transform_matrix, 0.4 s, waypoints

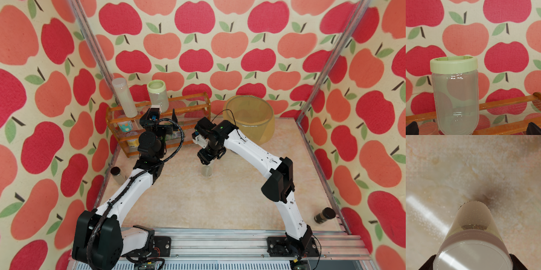R 331 47 174, 15 19 -97, 70 -71 -2, 63. L 412 239 391, 97 0 23, 2 -100 -7, 95. Camera -134 72 883, 65 0 -76, 0 -100 0
right matrix: 0.696 0.701 0.155 0.331 0.677 -0.713 0.185 0.047 0.240 -0.024 -0.970 0.174; gripper: 0.063
left matrix: -0.232 0.018 0.973 0.412 -0.070 -0.998 0.002 0.239 0.970 -0.067 0.233 0.391; gripper: 0.095

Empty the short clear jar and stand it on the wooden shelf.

right matrix: 0.703 0.663 0.258 0.308 0.560 -0.740 0.373 0.040 0.438 -0.118 -0.891 0.242; gripper: 0.048
left matrix: -0.196 -0.137 0.971 0.363 -0.222 -0.958 -0.180 0.205 0.955 -0.251 0.158 0.367; gripper: 0.096
